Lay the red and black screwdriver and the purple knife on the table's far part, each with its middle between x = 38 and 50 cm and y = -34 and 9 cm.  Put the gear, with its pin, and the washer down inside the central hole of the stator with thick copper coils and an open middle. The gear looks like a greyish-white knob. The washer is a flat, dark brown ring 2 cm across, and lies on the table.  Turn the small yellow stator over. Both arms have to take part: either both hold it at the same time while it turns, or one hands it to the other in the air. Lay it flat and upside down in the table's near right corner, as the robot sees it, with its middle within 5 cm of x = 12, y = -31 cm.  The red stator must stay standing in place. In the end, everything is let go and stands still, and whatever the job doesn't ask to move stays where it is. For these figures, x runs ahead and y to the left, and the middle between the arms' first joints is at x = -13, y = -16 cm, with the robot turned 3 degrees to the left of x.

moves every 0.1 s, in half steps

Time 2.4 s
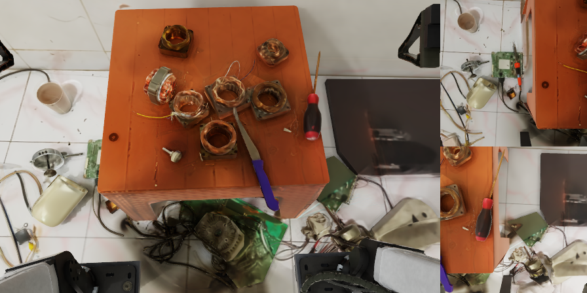C568 R576582314495590544600504504093 L427579306497589546600501506093

R494516501498502501495
R485534501496504500495
R474558502493506499487
R468566503495508498489
R470560506501512497494
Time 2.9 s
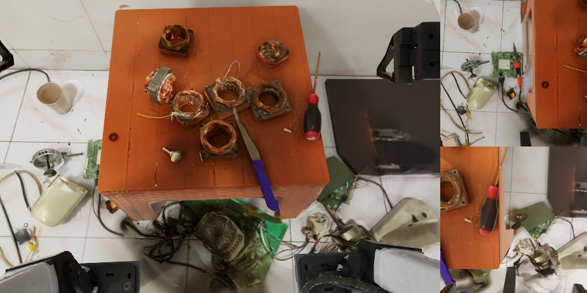C568 R571593313494593536600505504079 L427579306497589546600501506093

R473558509503516496489
R473560514503516496490
R471564514501518497494
R483542515504516498500
R483544515504516498500
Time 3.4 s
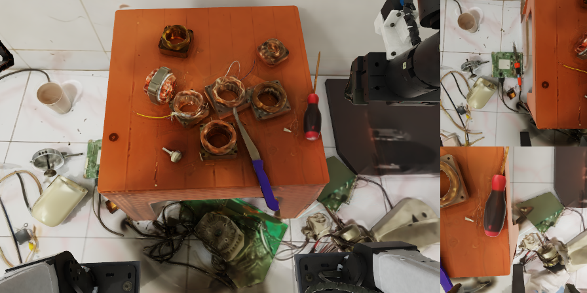C568 R565607313498595531600503499068 L427579306497589546600501506093

R479550517504516498500
R471570513499514498500
R479552511499512498500
R480552514499514498500
R481552516501514497500
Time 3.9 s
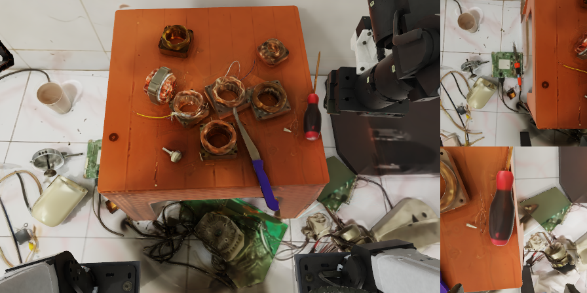C568 R560617314499596529600502494068 L427579306497589546600501506093

R478560513499512498500
R480556510499512498500
R490532512502510499500
R496526513504510498500
R498524514504508498500
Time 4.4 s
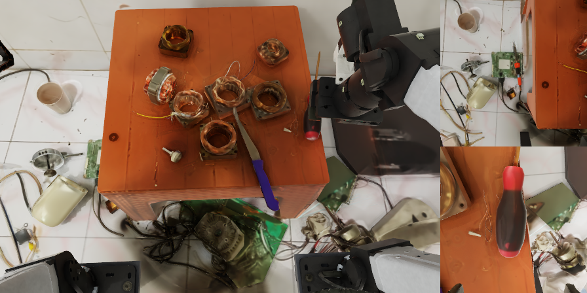C568 R556627315501596527599502490068 L427579306497589546600501506093

R501530511501506497500
R500528509
R502522508
R501522506
R501522506
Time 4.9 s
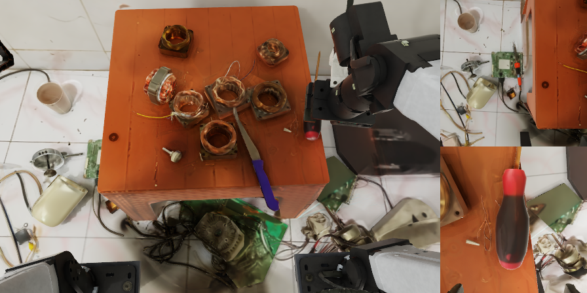C568 R556631316501596527599502489068 L427579306497589546600501506093

R501524506
R500516504
R502510504
R503506501
R503506501
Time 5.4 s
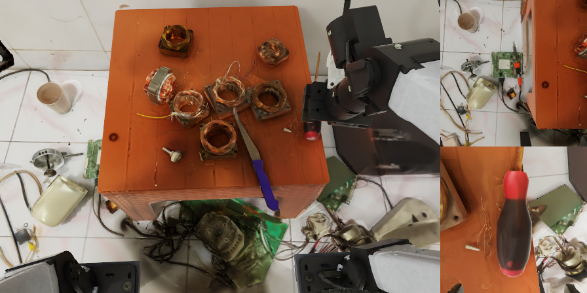C568 R555633317501596527599502489068 L427579306497589546600501506093

R504506498
R504506498
R504506498
R502504499
hold
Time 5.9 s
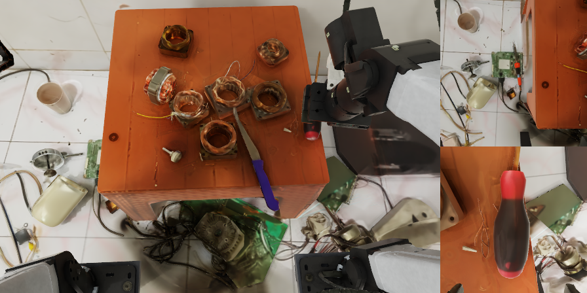C568 R556634316502596527599501488068 L427579306497589546600501506093

hold
hold
hold
R499516503498502501500
R496532506
R496548511498504501500
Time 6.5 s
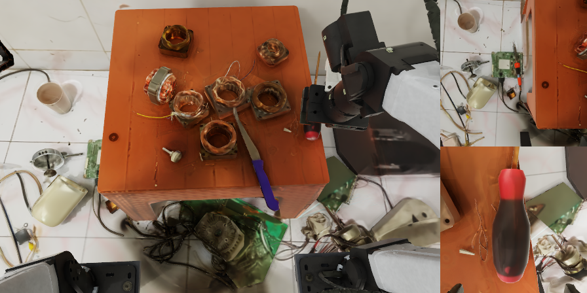C568 R556637316503597525599500487068 L427579306497589546600501506093

R496552515
R497534517
R498528519
R498522519505500502500
R501526515
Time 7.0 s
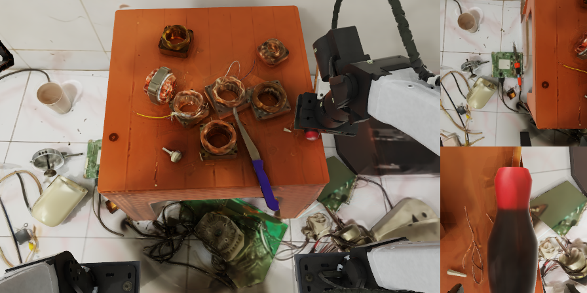C568 R555645318503597525599500486068 L427579306497589546600501506093

R502524513
R503520510
R500516509
R502514508
R502514508
